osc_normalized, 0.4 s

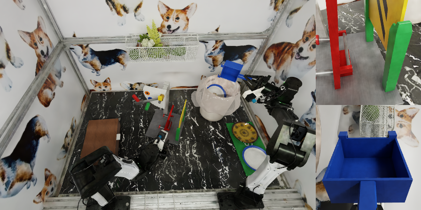R 479 -382 345, 72 69 4, -12 7 99, 17. L 275 29 103, 79 -53 -33, -56 -83 -1, 28. Camera -128 69 894, 63 -1 -77, -3 -100 -1

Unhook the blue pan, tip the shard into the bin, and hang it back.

[0.008, -0.008, -0.048, 0.283, 0.354, -0.006, 1.00, 0.000, 0.000, 0.000, 0.000, 0.000, 0.000, 0.40]
